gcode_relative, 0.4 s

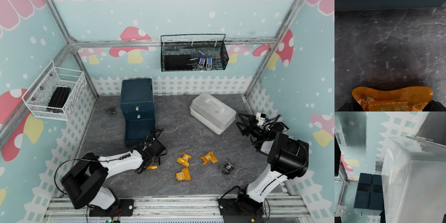R 413 -373 143, 81 58 -9, 4 -21 -98, 90. L 233 141 19, 40 3 -92, 7 -100 -1, 71. Camera -119 45 883, 63 0 -78, -1 -100 0

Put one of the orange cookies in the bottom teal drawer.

T1 G91 G1 X0.0 Y0.0 Z0.0 A0.0 B0.0 C0.0 S90.1
T2 G91 G1 X-0.1 Y0.1 Z0.7 A-0.2 B-0.2 C0.0 S30.2
